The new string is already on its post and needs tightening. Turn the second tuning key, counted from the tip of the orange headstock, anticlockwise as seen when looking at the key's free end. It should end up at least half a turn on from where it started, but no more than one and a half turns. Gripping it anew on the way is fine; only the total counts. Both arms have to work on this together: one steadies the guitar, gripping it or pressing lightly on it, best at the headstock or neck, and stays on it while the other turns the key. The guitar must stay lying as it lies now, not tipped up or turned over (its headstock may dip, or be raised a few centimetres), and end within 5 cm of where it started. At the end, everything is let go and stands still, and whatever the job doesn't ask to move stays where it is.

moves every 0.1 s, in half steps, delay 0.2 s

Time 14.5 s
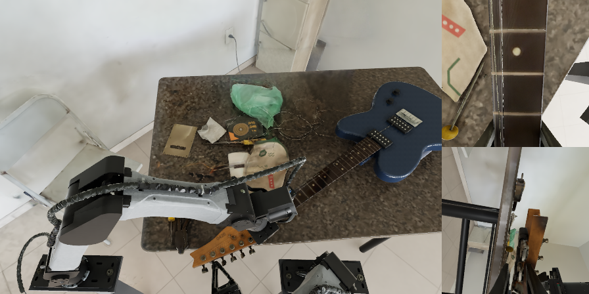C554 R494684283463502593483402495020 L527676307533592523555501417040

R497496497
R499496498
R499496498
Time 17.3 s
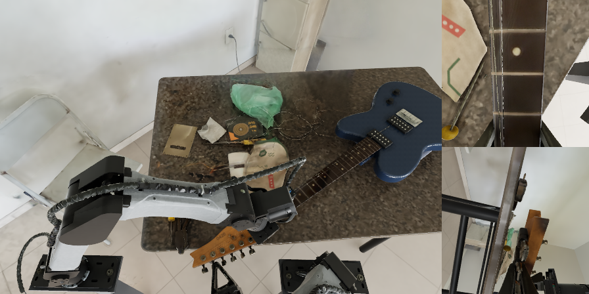C554 R494683283464502593467406490009 L527676307533592523555501417040

R500492500575490322500
R501492502577490316500 L502496499
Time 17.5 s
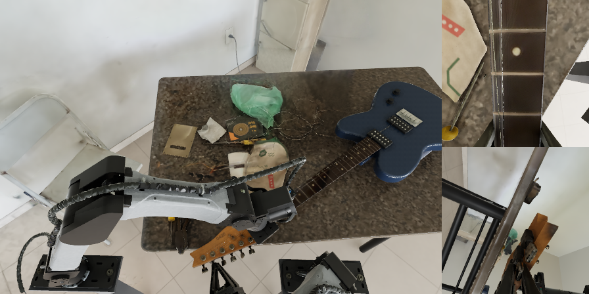C554 R494684282464503593446418482009 L526676307532592523555502416040

R503496503571494330505
R503498503568496340500
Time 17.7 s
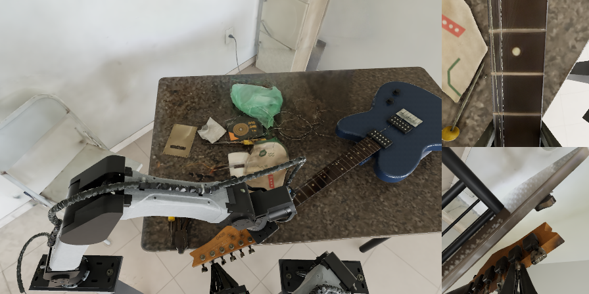C554 R493683282463502593417454468007 L526676307532592523555502416040

R503498503566496345500
R506498504566496345500
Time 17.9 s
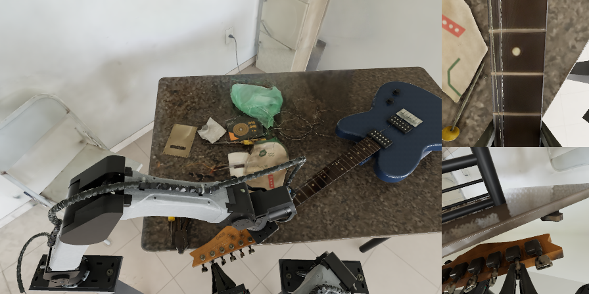C554 R493682282462502593408492462007 L526676307532592523555502416040

R506498504566498345500
R508500504566498347500
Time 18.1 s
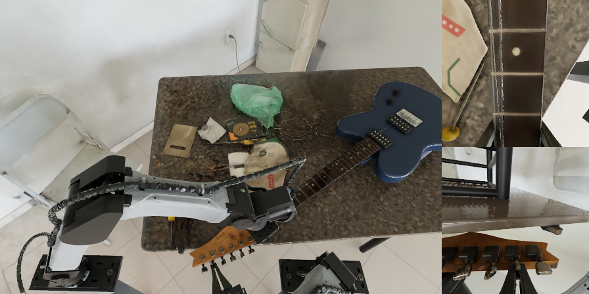C554 R493682282462502592412529463007 L526676307532592523555502416040

R508500506564498347500
R510498505566498345500
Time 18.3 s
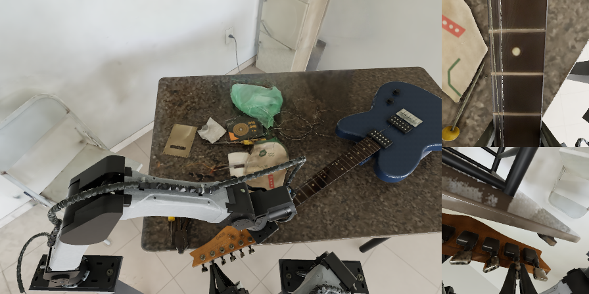C554 R492682282461502592428562468007 L526676307532592523555502416040

R511498507566500345500
R511498507564500347500
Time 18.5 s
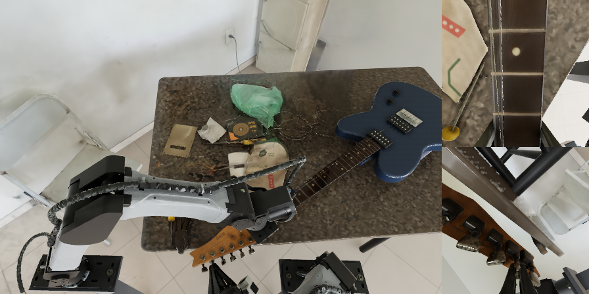C554 R492682282461502592455587479007 L526676307533592523555502416040

R513498508565500349500
R513498508549502388500
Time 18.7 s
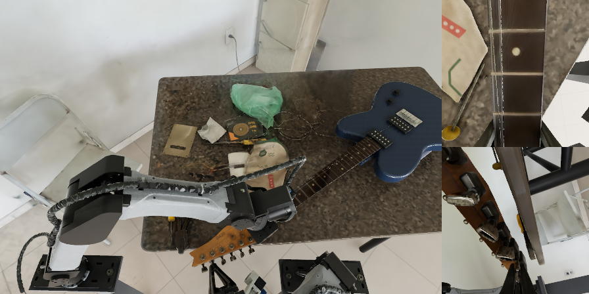C554 R492682281461502592487599492006 L526676307533592523555502416040

R513496508532502426500
R513496508519502458500
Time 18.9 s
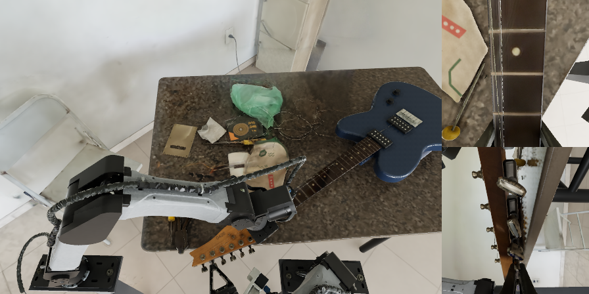C554 R491682281461503592517598505006 L526676307533592523555502416040

R513496506514504472500
R513494506508504480500
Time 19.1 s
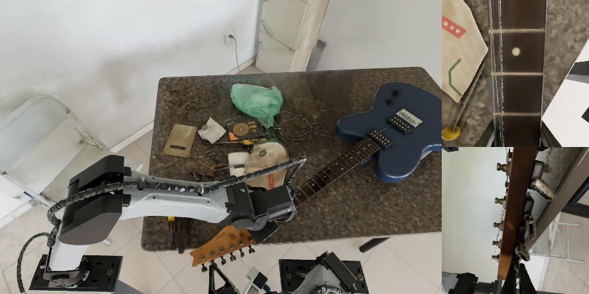C554 R491682281461502592527596509006 L526676307533592523555502416040

R513494506508504485500
R513494508506504487500
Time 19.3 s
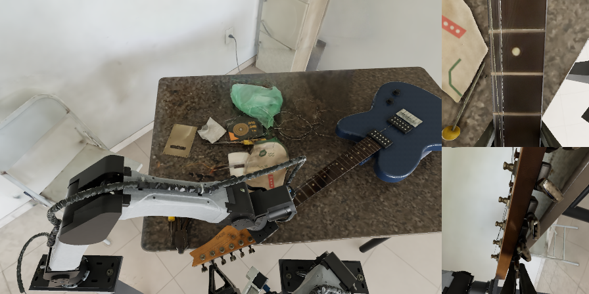C554 R491682281461502592530595510006 L526676307533592523555502416040

R513494506504504492500
R510494505504504494500
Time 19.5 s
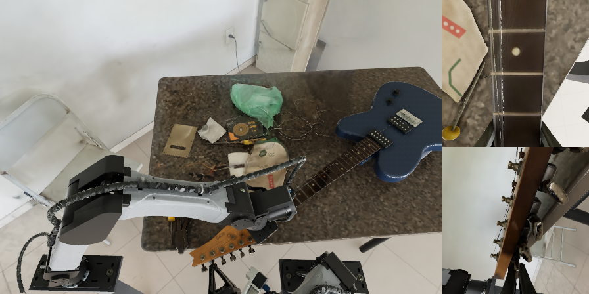C554 R491682281460502592532594512006 L526676307533592523555502416040

R510494505503504495500
R510494505503506495500
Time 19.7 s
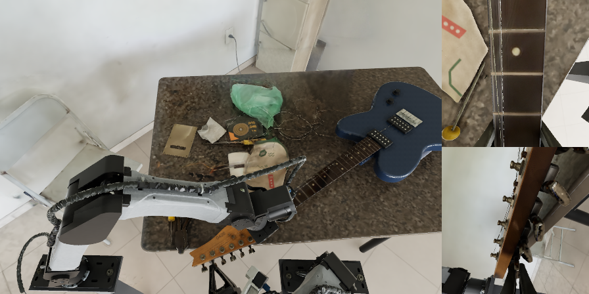C554 R491682281459502591533593513006 L526676307533592523555502416040

R510494505503506495500
R508494506501506497500
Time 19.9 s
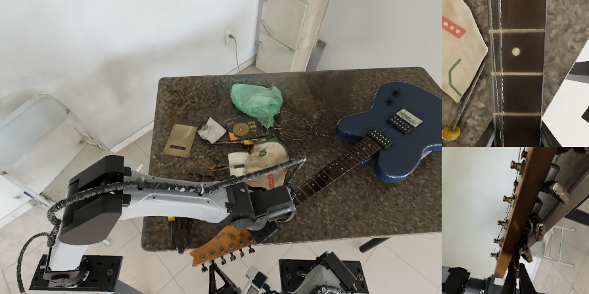C554 R491682281459502591534593513006 L527676307533592523555502416040

R508494506501506497500
R508494504501506497514
R508494506501506497513
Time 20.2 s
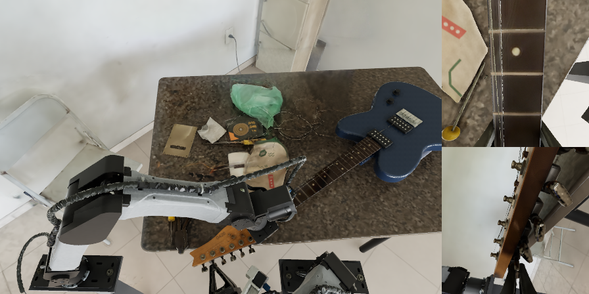C554 R491682281459502591534593513006 L527676307533592523555502416040

R503496501500504500508
R495502497496500508500
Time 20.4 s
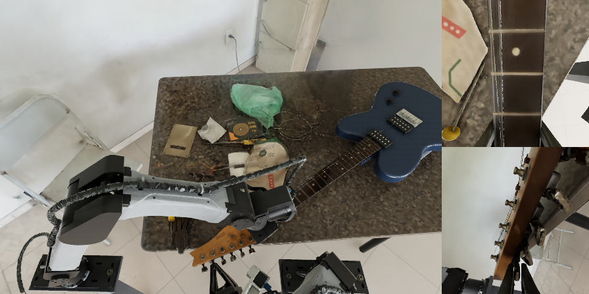C554 R493681282461502592538591515018 L527676307533592523555502416040

R495502497496500508500
R495502497496500508500
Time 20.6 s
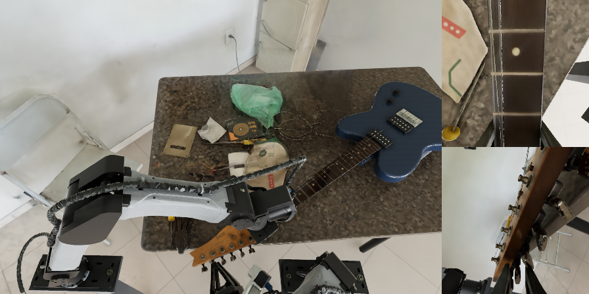C554 R493681282461501592538591515018 L527676307533592523555502416040

R504504480492500513500 L500502500499498498522
R511504463487500519500 L500502500499498498522
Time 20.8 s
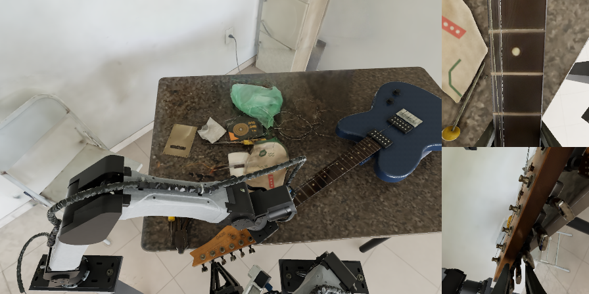C554 R493681282462501592538592514018 L527676307533592523555502416040

R516500452484500520500 L487474492498494501514
R515496451480498522500 L473448490498492501500
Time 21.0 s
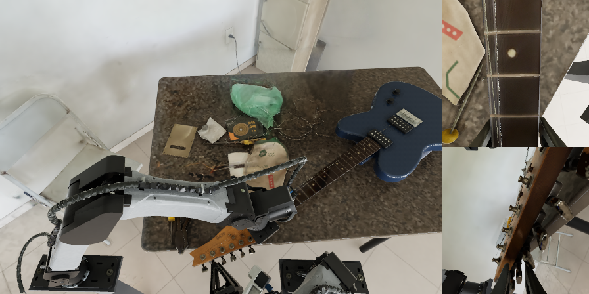C554 R494681281463502593537592513018 L528677307534591522552501415061

R509496459479498520500 L468430486498492501500
R503504472483498518500 L473426490499492498500
